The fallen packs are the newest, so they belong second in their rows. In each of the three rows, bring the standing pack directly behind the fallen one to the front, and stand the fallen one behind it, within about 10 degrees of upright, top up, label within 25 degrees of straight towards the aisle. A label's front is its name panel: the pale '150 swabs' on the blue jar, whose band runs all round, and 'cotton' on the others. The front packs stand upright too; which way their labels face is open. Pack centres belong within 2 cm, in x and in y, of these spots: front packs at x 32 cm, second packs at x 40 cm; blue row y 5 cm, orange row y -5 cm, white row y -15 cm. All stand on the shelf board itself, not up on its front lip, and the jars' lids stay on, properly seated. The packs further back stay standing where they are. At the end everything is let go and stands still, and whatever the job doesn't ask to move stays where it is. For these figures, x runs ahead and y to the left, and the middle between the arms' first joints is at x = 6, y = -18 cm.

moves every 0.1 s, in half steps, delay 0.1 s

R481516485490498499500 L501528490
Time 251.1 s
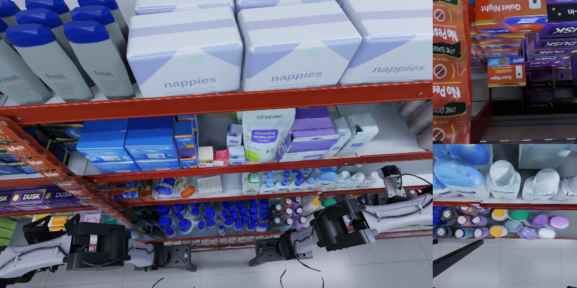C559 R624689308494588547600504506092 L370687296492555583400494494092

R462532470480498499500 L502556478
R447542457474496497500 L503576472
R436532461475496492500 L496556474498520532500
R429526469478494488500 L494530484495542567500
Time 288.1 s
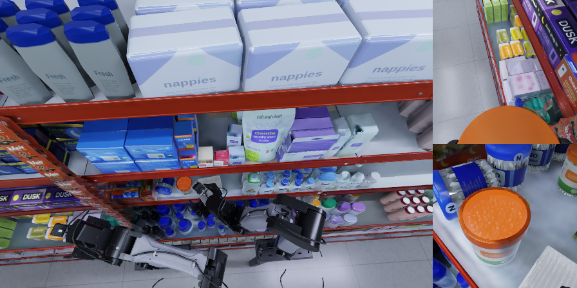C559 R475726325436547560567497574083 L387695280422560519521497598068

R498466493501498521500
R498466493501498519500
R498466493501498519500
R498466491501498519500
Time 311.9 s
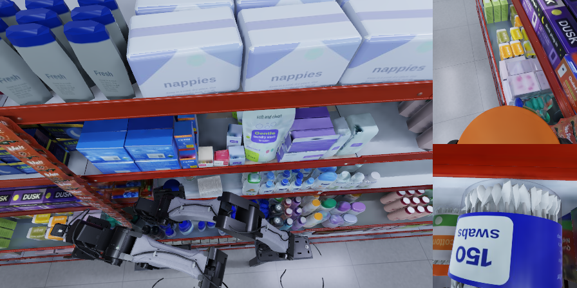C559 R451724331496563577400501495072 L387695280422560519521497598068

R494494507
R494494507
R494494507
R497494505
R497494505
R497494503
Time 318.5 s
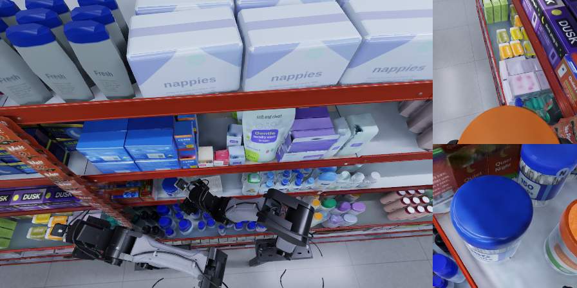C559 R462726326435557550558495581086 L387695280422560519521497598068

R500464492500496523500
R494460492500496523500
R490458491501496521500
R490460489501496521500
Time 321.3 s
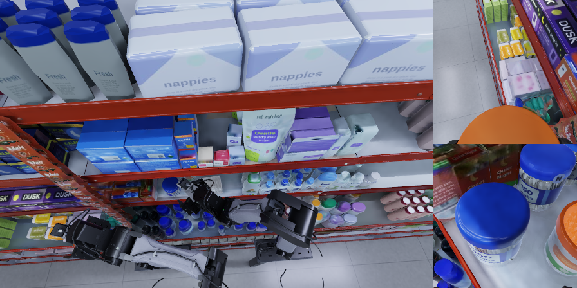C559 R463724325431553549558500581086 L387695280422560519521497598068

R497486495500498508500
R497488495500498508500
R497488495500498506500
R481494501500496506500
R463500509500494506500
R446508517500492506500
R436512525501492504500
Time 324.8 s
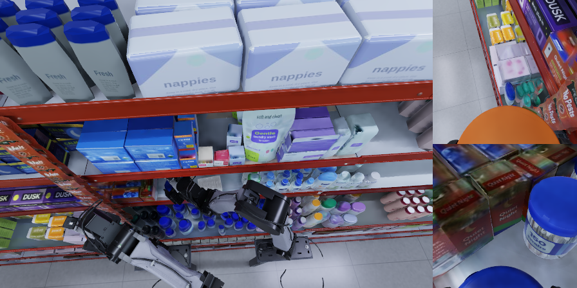C559 R448724333431549553561501579070 L396700287429567522525495597068

R556462444498522508500 L540494481494484500500
R560478435491516504500 L534492474495484505500
R556496436488510499500 L521490466494482507500
R570500454489514495500 L518488471496486509500
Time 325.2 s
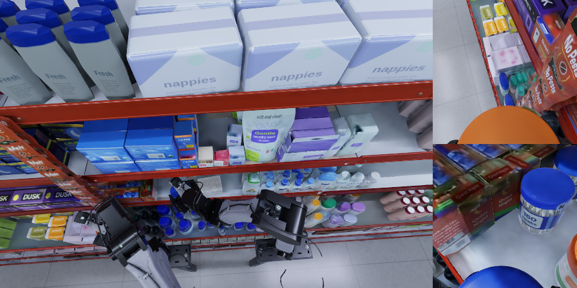C559 R456719324433549556566504575070 L403700289430567523527496596068

R582502463492518492500 L516486477498490510500
R579500465494516490500 L516484479498494510500
R583496468496516491500 L515490489499500510500
R589496473497518489500 L516496500502506509500
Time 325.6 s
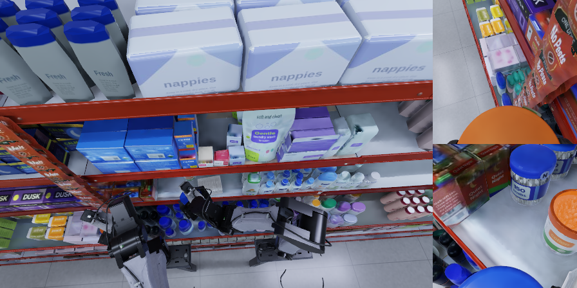C559 R467718319437552558570505571070 L406699291429565526531496595068

R588500479497518489500 L515500504502508509500
R591500482499518489500 L520516509499512506500
R595502485501518488500 L525532515495516503500
R592504487503516486500 L524540512491516502500
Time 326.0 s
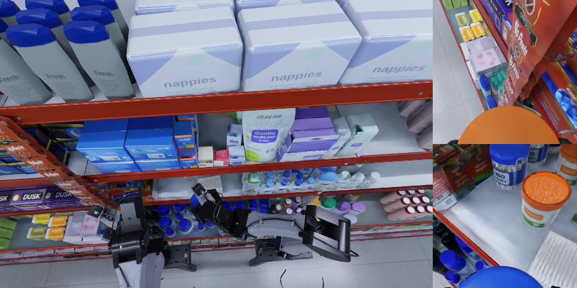C559 R478716316442554561574505567070 L411699296432563538542491590068

R594502489505518487500 L524546510489518501500
R597502492505518487500 L526546511489520503500
R593504493505518487500 L526544511490522506500
R596506496507518487500 L528542513492524506500
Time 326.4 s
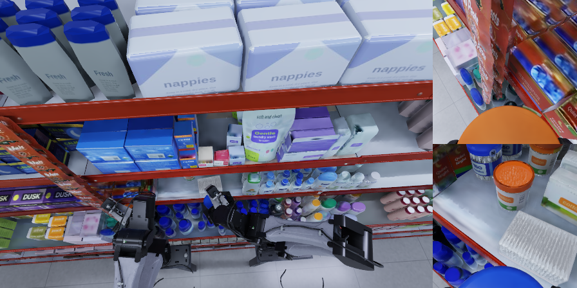C559 R492713314447554566579503561070 L418706302443566548558492581068

R602508497507520487500 L528538513494526509500
R594514497507518487500 L523532514496522509500
R587504498509518496500 L528524520501526513500
R585498497510516502500 L533520525505530514500
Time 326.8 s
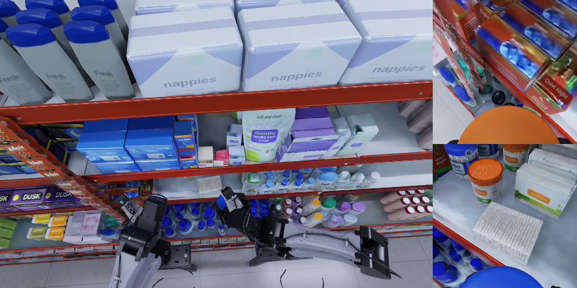C559 R503711313451551571583502556070 L425712305452568556572494569068

R565502498508512502500 L538512530508536517500
R541506500505510497500 L536504530512536518500
R524518504502508490500 L538496530514536518500
R517522504501508488500 L540494529515538520500
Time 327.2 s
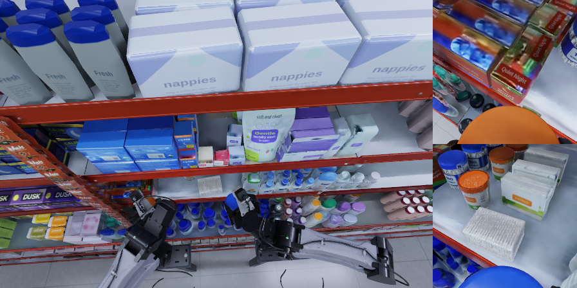C559 R509708313450545574584505554070 L434714310465564569586493550068

R515518504501506490500 L545494526515538520500
R513514505502506492500 L546494522515538520500
R511512505502506492500 L543492517515536520500
R510512502501506494500 L534492513516530519500
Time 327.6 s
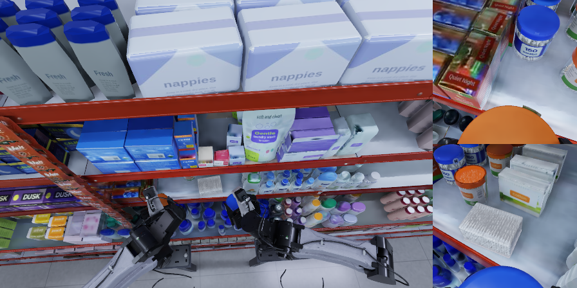C559 R510709313450546574584504554070 L443713314480558579595493530068

R510512502501506494500 L527494509514524516500
R511510505501506494500 L513496507513514516500
R511510505501506494500 L507498504511512515500
R511510505502506492500 L505500503509510515500
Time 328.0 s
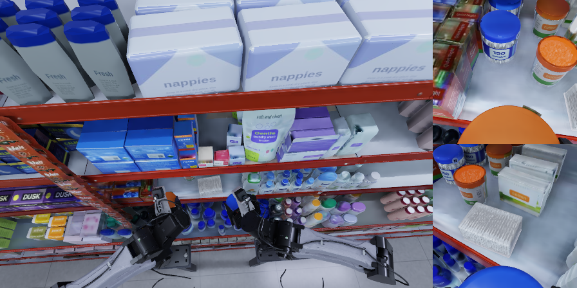C559 R510709313451546574584504554070 L450713315491553584599493514068

R510510502502504492500 L506502501507510514500
R510510502501504494500 L504504501507510514500
R512508503503506495500 L504504499507510514500
R512508503503506495500 L504504499507510514500
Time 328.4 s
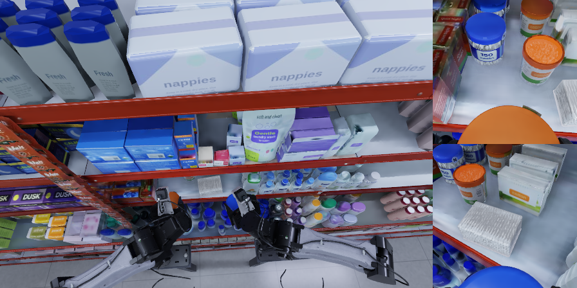C559 R510709313451547574584504554070 L453713315497552585600494507068

R511508505503506495500 L502504500507508514500
R511508505501504494500 L495504503507502514500
R510508502501504494500 L489502503507500512500
R510508502501504494500 L487502503505498512500
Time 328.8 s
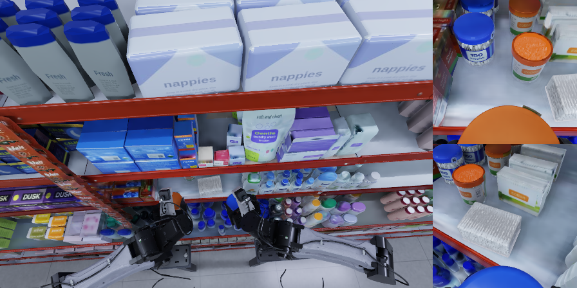C559 R510709313451547574584504553070 L455713315501551586600495502068

R508508502503504495500 L487502503505498512500
R510508502503504495500 L485504502505498512500
R510508502503504495500 L487504501505498512500
R509508504503504495500 L485504500505496512500
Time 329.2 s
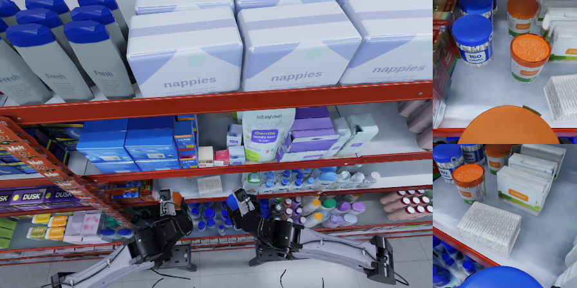C559 R510709313451547574584504553070 L456713315501551586600495502068

R509508504503504495500 L485504500503496513500
R509508504503504495500 L485504502503496511500
R508508502503504495500 L483504502503496513500
R508508502503504495500 L485504502503496511500
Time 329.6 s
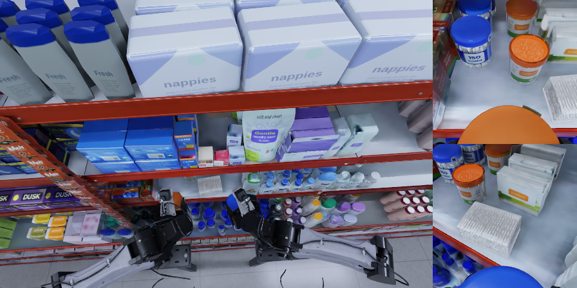C559 R510709313451547574585504553070 L456713315502550586600495501068

R509506504503504497500 L485504500503496511500
R508506502 L485504500503496511500
R508504502 L485504500503496511500
R506504501 L483504502503494511500
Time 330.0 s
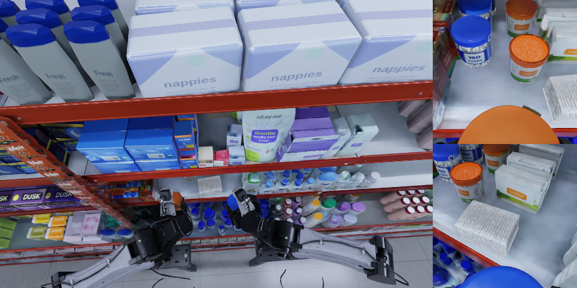C559 R510710313452547574585503553070 L456713315502550586600495501068

R506504501 L483504502503494511500
R506504501 L483504502503496511500
R506502501 L485504502503496511500
R505502503 L485504500503496511500
R506502501 L485504500503496511500
R506502501 L485504500503496511500
R506502501 L483504502503494511500
R506502501 L483504502503494511500
R506502501 L483504502503494511500
R506502501 L485504502503496511500
R505502503 L503504519506494508500
R506502501 L524504537509494504500
R504504501 L532514545507496504500
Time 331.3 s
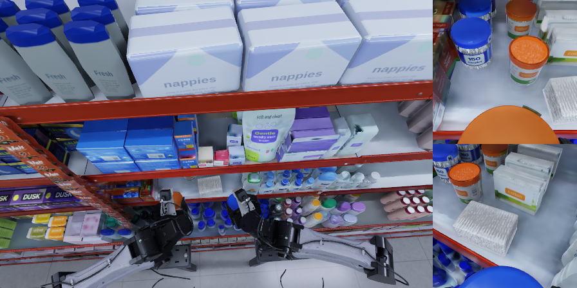C559 R511710313453547575585502552070 L456713316501550587600495502068

R504502501 L535518548505498503500
R502504500 L538518547
L540518545503506497500
L540516545503508495500
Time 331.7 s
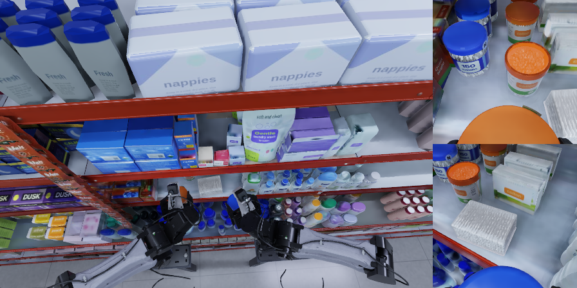C559 R511710313453547575585502552070 L460717323496549587600498506068

L538514547503510495500
L537510549503510495500
L535508550505510497500
L527512546505510497500
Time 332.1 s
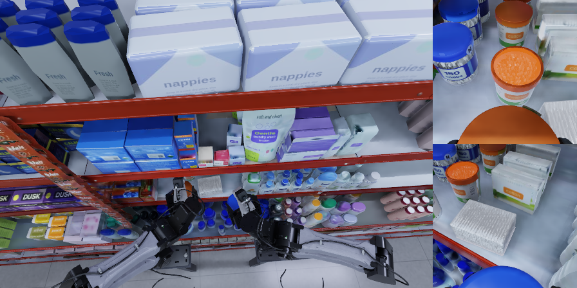C559 R511710313454547575586502552070 L464720330497549587600497505068

L523514541505508497500
L515520531505506497500
L512524524504506499500
L508526517502506499500
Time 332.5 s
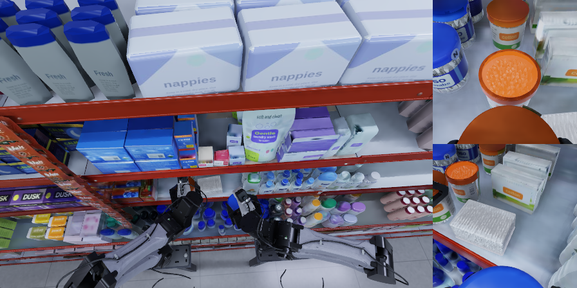C559 R511710313454547575586501552070 L465725335497549587600498504068

L505528512
L503528505500504500500
L500534498497504503500
L500524498
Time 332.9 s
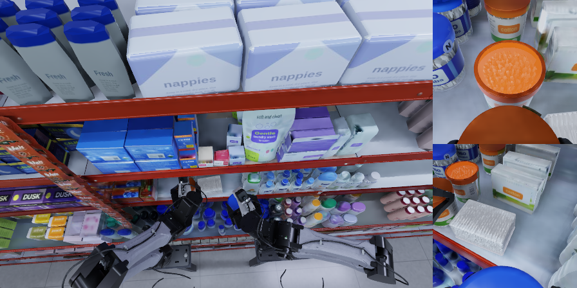C559 R511710313454547575586501552070 L465729336497550587600499504068

L500514498
L500510498498502501514
L499510496497502503511
L499512496497502503506
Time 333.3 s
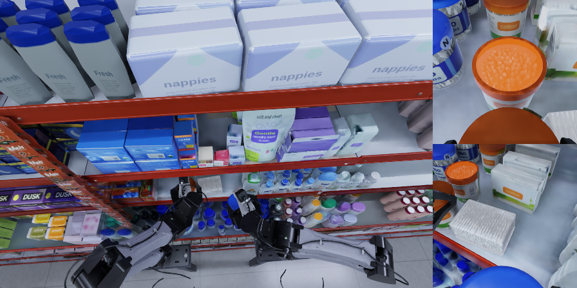C559 R511710313454547575586501552070 L465730336497549587600499504080

L499512496
L499512496
L499512496
L492506483492502508500
L485502471486500513500
L488472476492498508500
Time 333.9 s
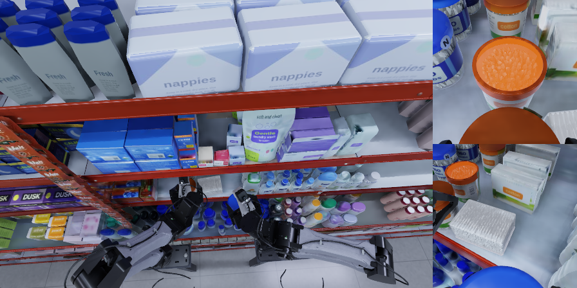C559 R511710313454547575586501552070 L464730335497551586600500504079

L497440487502496500500
L484446504512480495500
L467470514514466495500
L452498517513456497500
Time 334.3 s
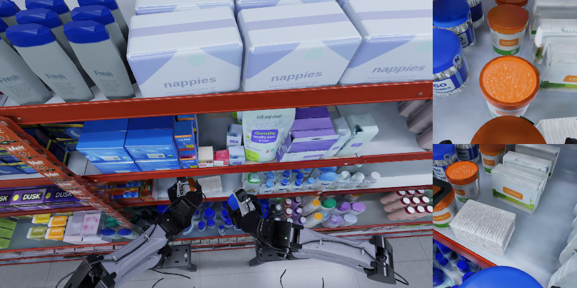C559 R511710313454547575586501552070 L464721335494546589600496509079

L451498521516450496500
L454496525520450495500
L456492528520450493500
L458486537519452490500
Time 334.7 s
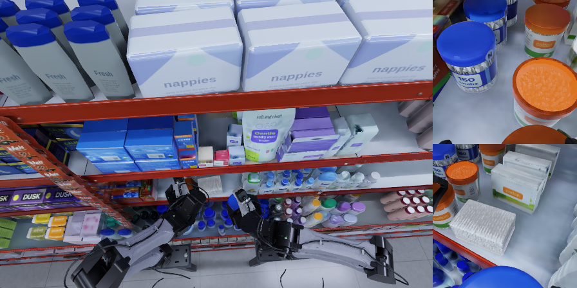C559 R511710313454547575586501552070 L457726337474544586596499529079

L460488541515456489500
L471488532513468491500
L475490527508474494500
L478490523505480495500
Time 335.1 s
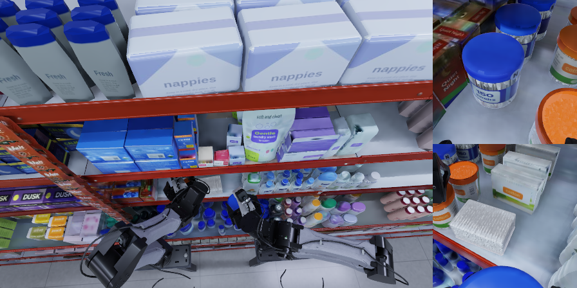C559 R511710313454547575586501552070 L453725343462542583589494544079

L477492525503480497500
L478496521500484498500
L481498518500486500500
L483498516498488500500
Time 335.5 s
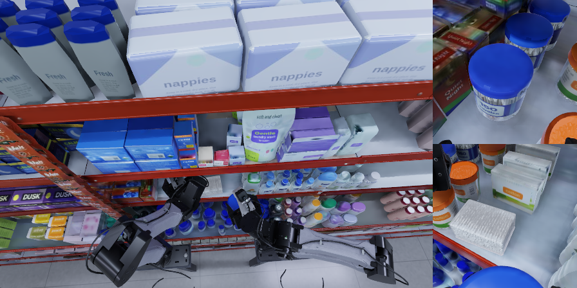C559 R511710313454547575586501552070 L450724346456542580585491551079

L485500517498488500500
L486500515498490500500
L487504509496492501500
L491506504496494501500
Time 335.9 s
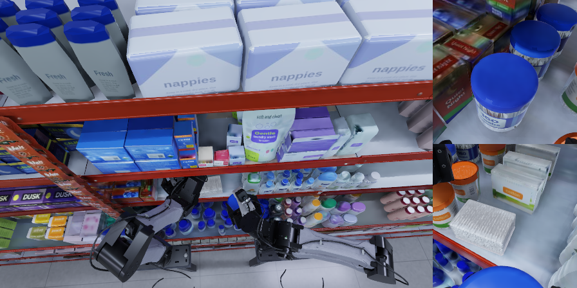C559 R511710313454547575586501552070 L448724348454541578583490555079

L495504503
L496506501
L496506499495498503500
L496508499495498503500
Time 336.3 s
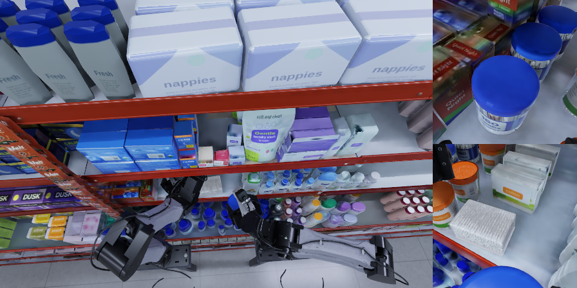C559 R511710313454547575586501552070 L448724349453541578583490555079

L496508499495498503500
L496508499495498503500
L496508499495498503500
L496508499495498503500
L496506499495498503500
L496502499
L496500499
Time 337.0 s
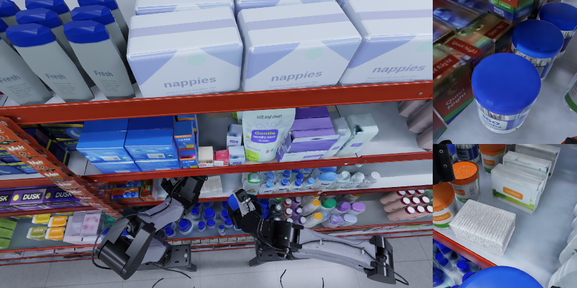C559 R511710313454547575586501552070 L448724349453542578583491555079

L496502499
L497502497
L497502497
L497502497
L497502497
L497502497
L497502497
L496500499
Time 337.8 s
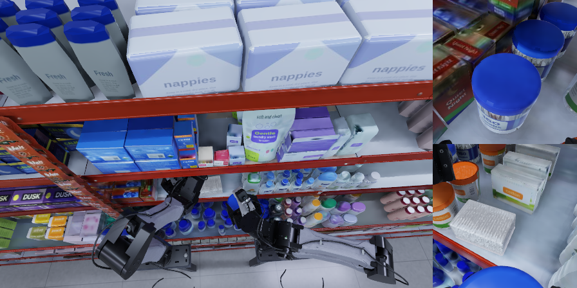C559 R511710313454547575586501552070 L448724349452542577583491556079

hold
hold
hold
hold
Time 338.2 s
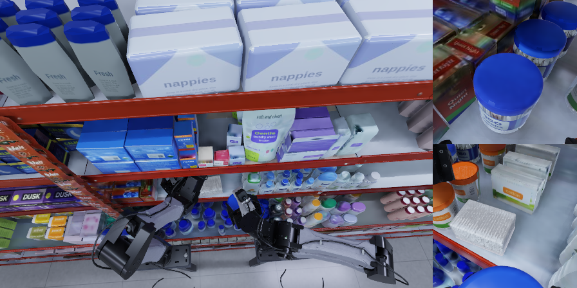C559 R511710313454547575586501552070 L448724349452543577582492556079

L497504518497504495500
L494510538493508488500
L487512550491508485500
L492510556493512486500
L495506552497512489500
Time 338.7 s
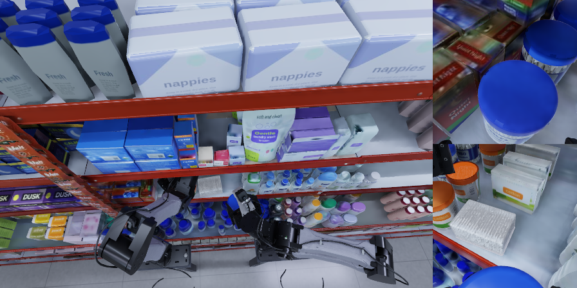C559 R511710313454547575586501552070 L443726353452548573580490559079

L497504551500512492500
L498502547501512494500
L499500545505512497500
L496500540504510499500
